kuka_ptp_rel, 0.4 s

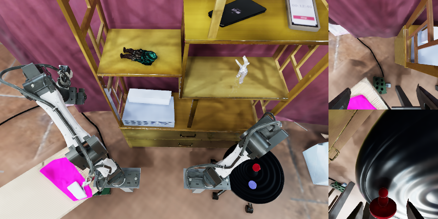R joints -55 112 59 -53 -3 -17, 151 -418 -33, -10 26 -96, -64 -76 -14, 57. L joints 40 89 111 -89 19 37, 275 381 311, 49 -1 -87, -1 -100 0, 92. Camera -163 -16 983, 49 1 -87, 2 -100 -1

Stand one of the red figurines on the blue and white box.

R: PTP_REL {A1 -0.16, A2 -0.03, A3 -0.20, A4 0.24, A5 -0.23, A6 -0.08}
R: GRIP(46.4)
